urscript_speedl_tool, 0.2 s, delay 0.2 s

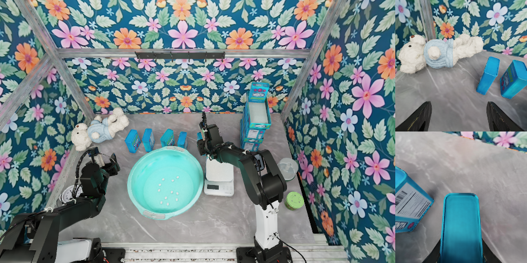R 31 833 597, -27 70 66, 93 1 37, 33. L -393 763 471, -19 26 95, 98 -7 21, 67. Camera 905, 0 78 63, 100 0 0

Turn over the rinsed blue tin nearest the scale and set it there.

speedl(in_tool([0.088, -0.018, -0.071, 0.19, 0.16, 0.34]), a=5) # right
rq_move(193) # right
speedl(in_tool([-0.002, 0.079, -0.056, -0.34, -0.23, -0.26]), a=5) # left
rq_move(74) # left
